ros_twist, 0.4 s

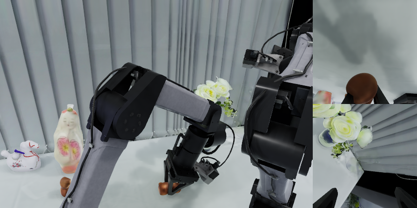R 235 -347 319, 84 -3 -54, 47 -45 76, 90. L 171 -48 49, 8 34 -94, -100 5 -7, 25. Camera -334 133 560, 87 -24 -43, -27 -96 0

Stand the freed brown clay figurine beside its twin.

right_twist: {linear: {x: 0.000, y: 0.000, z: 0.000}, angular: {x: 0.00, y: 0.00, z: 0.00}}
right_gripper: {position: 0.092}
left_twist: {linear: {x: 0.028, y: 0.064, z: 0.040}, angular: {x: -0.28, y: -0.47, z: 0.49}}
left_gripper: {position: 0.019}
